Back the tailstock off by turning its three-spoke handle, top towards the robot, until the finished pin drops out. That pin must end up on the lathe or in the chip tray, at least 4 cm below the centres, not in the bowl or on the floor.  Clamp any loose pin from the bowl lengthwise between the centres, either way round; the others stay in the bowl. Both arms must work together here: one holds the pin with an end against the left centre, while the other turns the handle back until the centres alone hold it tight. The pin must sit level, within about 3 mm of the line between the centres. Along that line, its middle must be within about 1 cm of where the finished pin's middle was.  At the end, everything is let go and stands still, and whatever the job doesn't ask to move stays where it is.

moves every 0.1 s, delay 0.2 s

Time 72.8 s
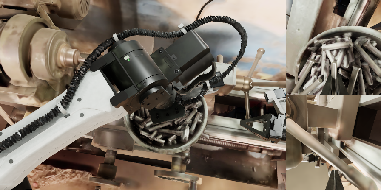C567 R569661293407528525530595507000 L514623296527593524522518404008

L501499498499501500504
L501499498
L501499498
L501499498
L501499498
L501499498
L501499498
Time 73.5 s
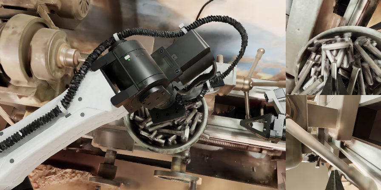C567 R569661293407528525530595507000 L514623296527593524522518404008

L501499498
L501499498
L500499498
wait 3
L500494499501500498500
L500488500502500497500
L500477500504500494500
L500466500506500491500
L501454500508500488500
L501442501510500485500
L501445503510499485500
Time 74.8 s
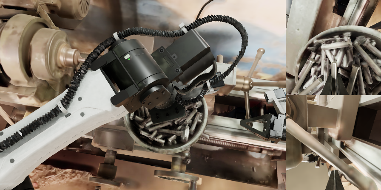C567 R569661293407528525530595507000 L514622295527594523521518404008

L499443502511499485500
L497444501511499485500
L497441501511499484500
L496448501510498486500
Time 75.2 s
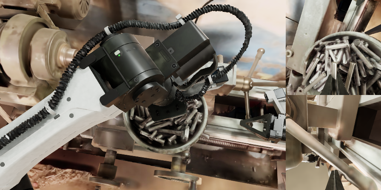C567 R569661293407528525530595507000 L515616296532591526522519404008

L496456500509499488500
L496468500507499491500
L496473501506498492500
L496476501505498493500
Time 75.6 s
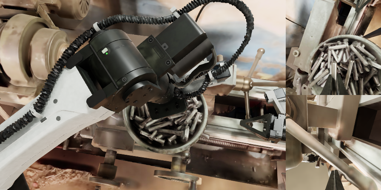C567 R569661293407528525530595507000 L515612296535589528522521405008

L496479501505498494500
L496482500505498495500
L497485500504498495500
L497485501504498495500
L497481503505498494500
L498478503506498494500
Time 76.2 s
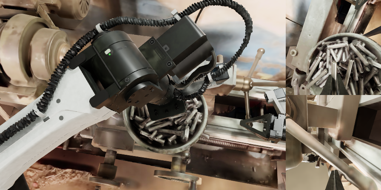C567 R569661293407528525530595507000 L514614295533591526522520404008

L499478502506498493500
L499477502506498493500
L498477503506498493500
L498476504506498493500
L498476503506498493500
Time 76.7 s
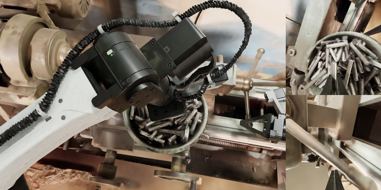C567 R569661293407528525530595507000 L514615295533591526522519404008

L499476503506498493500
L499476503506498493500
L499476503506498493500
L499476503506498493500
L499476503506498493500
L499477503506498493500
L499478503506498493500
L500482503505498494500
L502488504504498496500
L503493505503499497500
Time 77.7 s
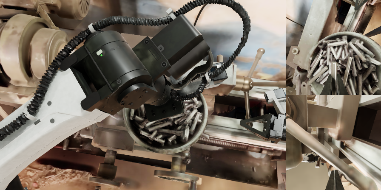C567 R569661293407528525530595507000 L513611295536589528522521405008

L503493506503499497500
L503494506503498497500
L503494505503499497500
L504494505503499497500
L504494505503499497500
L504494505503499497500
L504494505503499497500
L504494505503499497500
L503494504503499497500
L502495503502499498500
L501496502
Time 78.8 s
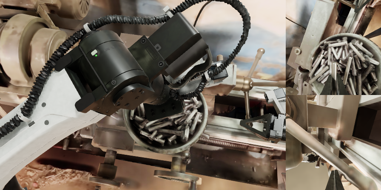C567 R569661293407528525530595507000 L514610295537588529523521405008

L499497502
L499497502
L499497502
L500497501
L500497501
L500497501
L499497502
L499497502
L499497502
L500497501
L497498503501501500500
L494499505500502500500
L484497511500506501500
L474496518500509501500
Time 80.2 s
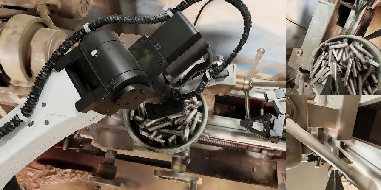C567 R569661293407528525530595507000 L514610295537588529522522405008

L466494522500513502500
L462493520500516502500
L468496513499517503500
L468497510498518503500
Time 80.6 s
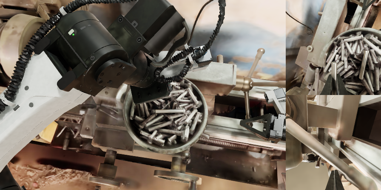C567 R569661293407528525530595507000 L505608305538587530518525405008

L467496510498518502500
L468497509498517502500
L466501511497517502500
L467504511496518502500
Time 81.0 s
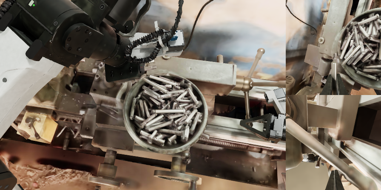C567 R569661293407528525530595507000 L494605313540587528507528404008

L471508510496517502500
L472519512494516503500
L474530512492515503500
L477533512492514503500
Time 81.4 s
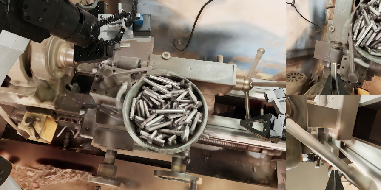C567 R569661293407528525530595507000 L482602320542586529497533406008

L478540512491512502500
L481547511491511502500
L487545510491509501500
L489542511494508499500
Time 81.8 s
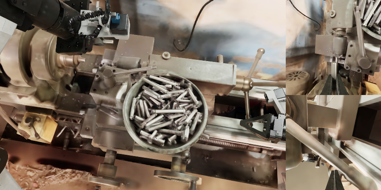C567 R569661293407528525530595507000 L472609325540589523488530405008

L491538512495507498500
L495532508495506497500
L496525506496505497500
L498525505496504497500
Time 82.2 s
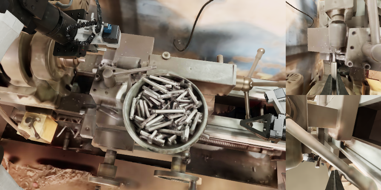C567 R569661293407528525530595507000 L467620329539590519484526405008

L500527503494504497500
L501526501492503498500
L503523501492503498500
L504526500490502498500
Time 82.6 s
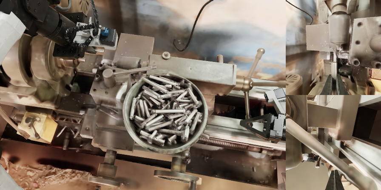C567 R569661293407528525530595507000 L466623331539590519483528405008

L504529500489502498500
L504528499489502498500
L503524498490502498500
L503523497490502498500
